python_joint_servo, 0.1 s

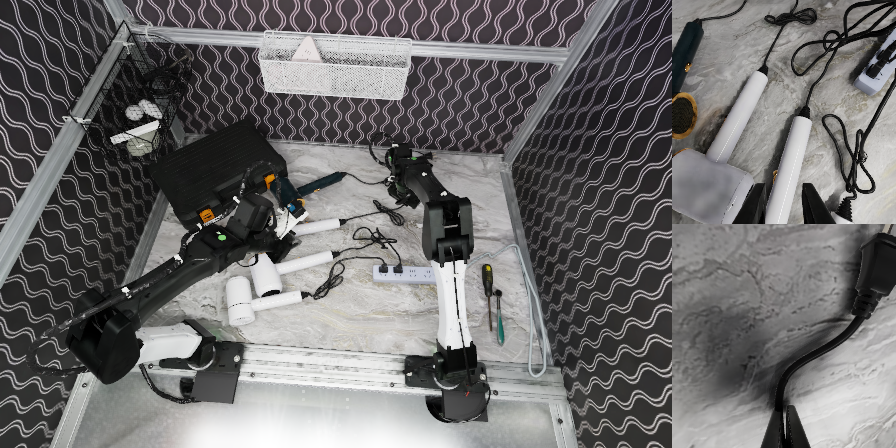R joints 14 141 116 -53 15 49, 517 -227 17, 26 -21 -94, -60 -80 1, 4. L joints -31 69 49 -27 13 12, 269 94 172, 45 -53 -72, -76 -65 1, 26. Camera -163 -30 988, 51 2 -86, 7 -100 1
right.servo_j([0.238, 2.463, 2.030, -0.928, 0.261, 0.849])
right.gripper.move(0.004)
left.servo_j([-0.549, 1.206, 0.849, -0.464, 0.229, 0.208])
left.gripper.move(0.026)

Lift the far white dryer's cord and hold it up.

right.servo_j([0.233, 2.460, 2.043, -0.954, 0.261, 0.857])
right.gripper.move(0.000)
